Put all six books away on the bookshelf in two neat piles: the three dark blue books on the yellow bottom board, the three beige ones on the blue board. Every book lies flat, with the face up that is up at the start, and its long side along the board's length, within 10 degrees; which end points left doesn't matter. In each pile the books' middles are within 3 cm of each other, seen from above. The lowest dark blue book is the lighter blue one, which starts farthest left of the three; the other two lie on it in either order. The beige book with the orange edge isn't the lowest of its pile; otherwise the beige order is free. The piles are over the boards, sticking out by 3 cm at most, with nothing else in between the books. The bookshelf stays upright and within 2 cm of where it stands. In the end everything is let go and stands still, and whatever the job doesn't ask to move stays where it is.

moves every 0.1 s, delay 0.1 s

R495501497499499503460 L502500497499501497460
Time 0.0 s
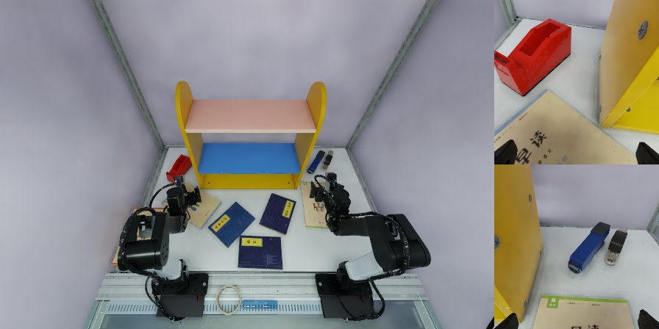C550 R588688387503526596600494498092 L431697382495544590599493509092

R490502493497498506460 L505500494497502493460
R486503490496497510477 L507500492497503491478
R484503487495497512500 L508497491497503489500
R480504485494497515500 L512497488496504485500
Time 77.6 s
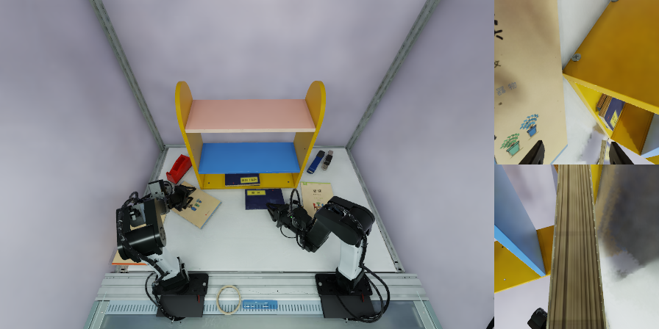C550 R523701364434524571502596470011 L434703380549557566531418548049

R494464490511496505490 L471505510
R494470498510496505490 L473506508499501497500
R492475505509496504490 L472507509498501497500
R490473512511496505490 L463507514499499497500
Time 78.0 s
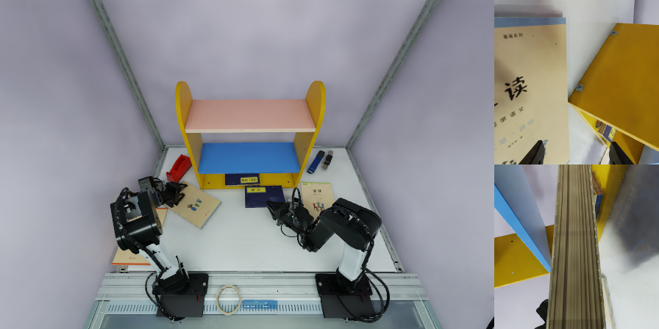C550 R523696364434520572502597476011 L423704385546557568530418549049

R490474511510496505490 L471506510
R488481512508496505490 L473506509499500497500
R486483513507495504490 L471508510499499497500
R483485517507495504490 L464509515499498497500
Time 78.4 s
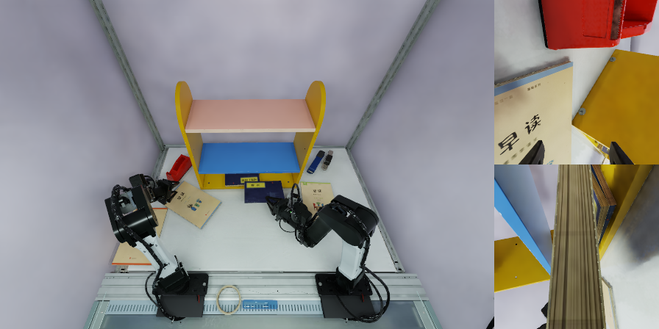C550 R522696370434517574502598480011 L413704390544557570528418550049

R476485522506496504490 L463511514500497498500
R470488524505496504490 L466512512500497498500
R470490521504496503490 L473512509501498498500
R467491520504496503490 L484516504
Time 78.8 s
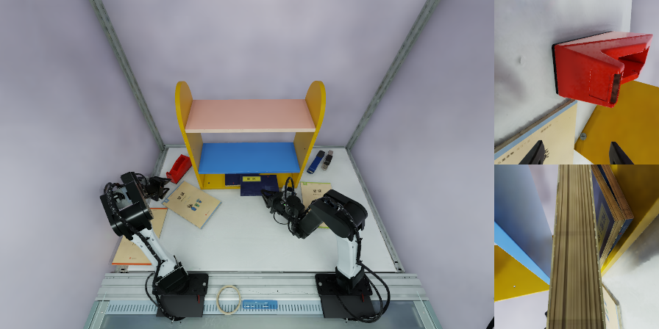C550 R516696380434514574501598482011 L401706395539557572526418551049

R465491519503496502490 L493519500
R463491521504496503490 L498521498500501498500
R461490521504496503490 L500521497499501497500
R461490522504496503490 L502522495498501497500
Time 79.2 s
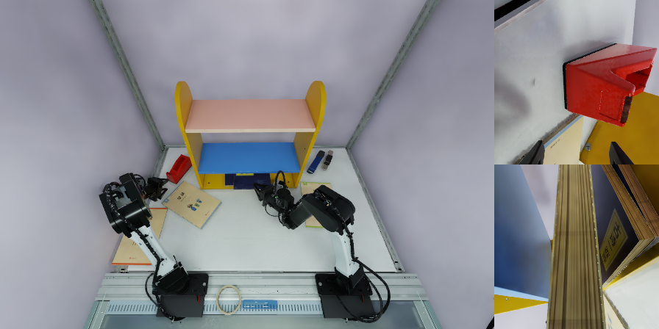C550 R508698389434514574501599483011 L398709396538557573526418550049

R469490516503496503490 L502520495498501496500
R474490516503496503490 L502520495498501497500
R478492517503496503490 L502521495499501497500
R482495518502496502490 L505519494499502497500
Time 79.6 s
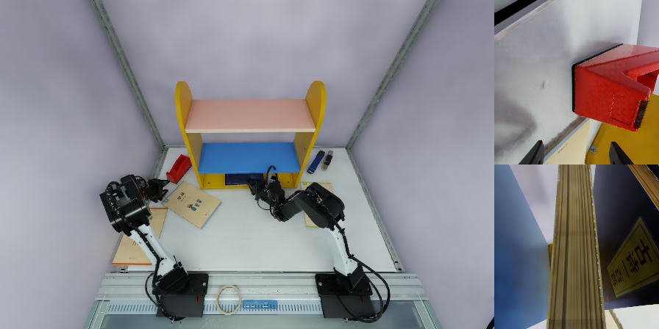C550 R500699398434513574501599483011 L398712396538557573526418550049

R486498515501496501490 L507517493499502497500
R491494506499496496490 L513509492500504497500
R492489500498496492490 L517503490501506498500
R491490493496495489526 L521501487501510497500
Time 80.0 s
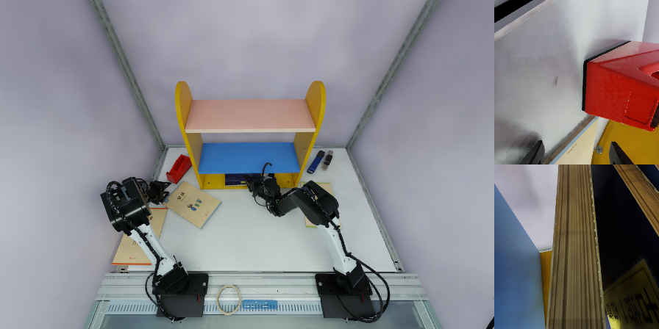C550 R498703404434516574504598482011 L400715394539556573526417550049

R492495490493495485526 L526501483500514497500
R491497488493495485520 L530501481501519496500
R489490490494496487500 L535501477501522495500
R494490481496496492500 L540501473501522493500
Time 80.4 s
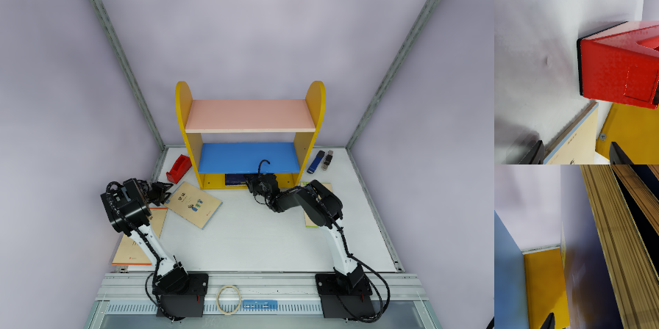C550 R497704404436529571517596476035 L404714392545555570532416544049

R498490472498497496500 L543502470502522491500
R502489460500497499500 L546501470503519490500
R504487454500497500500 L549500470505516490500
R504485457501497501514 L551499471504510491500
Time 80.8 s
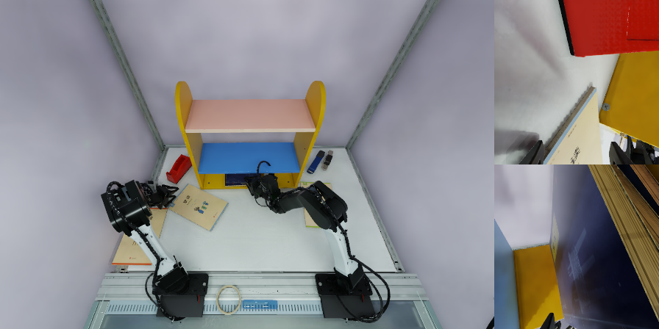C550 R499705398438535570523594473035 L413714386558551564538414534049

R504484464501497502514 L549499473502506492500
R508478467502498504508 L545500478500503494500
R512475465503499504500 L539500483499501495500
R511475458501501503500 L534501486499499496500
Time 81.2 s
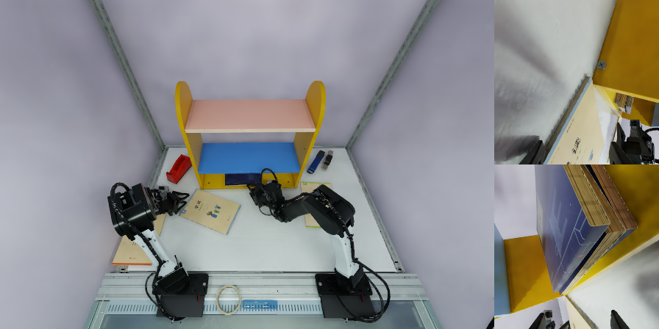C550 R504707388439539569527592471049 L428714378565546561536411529049

R506477453500502502500 L530500489498499497500
R502479459499503502500 L522500493498498498500
R499484459498503502500 L520500494498498498500
R499490457497504501500 L520500494498498498500
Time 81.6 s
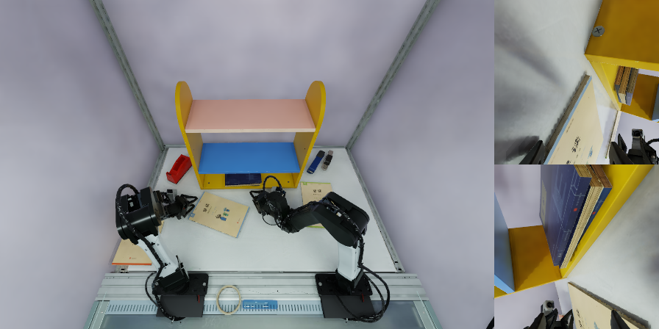C550 R506703375440540570527592471050 L438714374565545561535411529049

R499494453496504500500 L521500493
R498495451496504500500 L522500494
R498495453496505500500 L522500494
R499497455496505500500 L521500494
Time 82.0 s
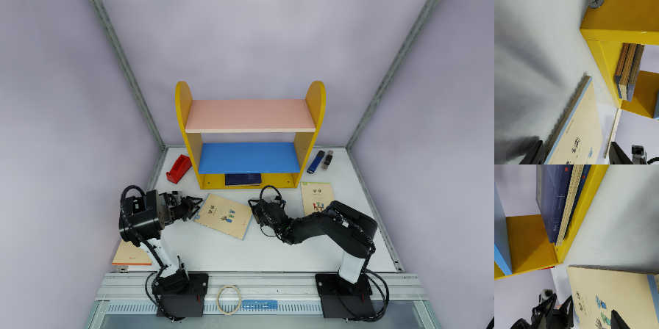C550 R504702362443542570528591469050 L445714372565546561535411530049

R498500454496505500500 L522500494
R499502454495505500500 L522501493
R499502456496505500500 L521501494
R498508459495505500500 L518501493498499498500
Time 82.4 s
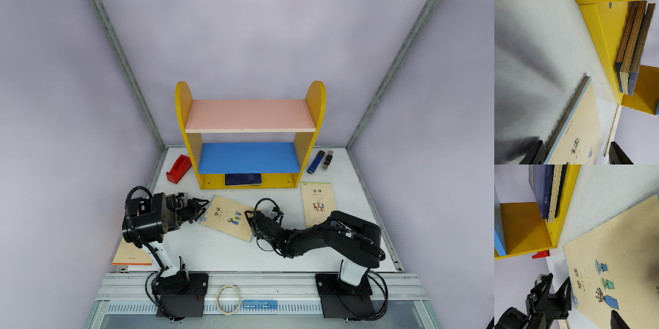C550 R500702348444544570529590467050 L452714369565546560535411530049

R498513462495506499500 L515502493497499498500
R498516466495505498500 L513503493497500498500
R500515476496505498500 L509503494497500498500
R501510485497502499500 L502500496497501498500
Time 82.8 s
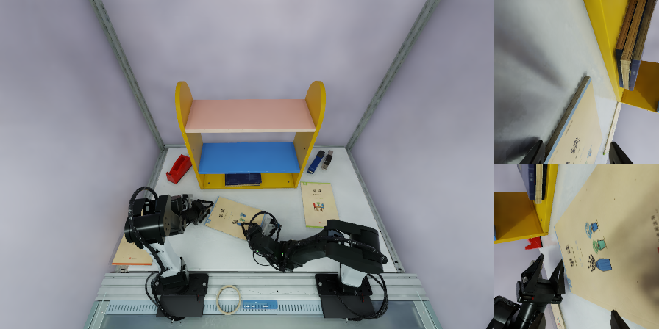C550 R497705337446547570530588464050 L457714367566545560534411530049

R500504491497500500500 L497497497496501498500
R500502492 L494492498496501498500
R500502492 L494488499497502498500
R500502492 L495490500498502498500
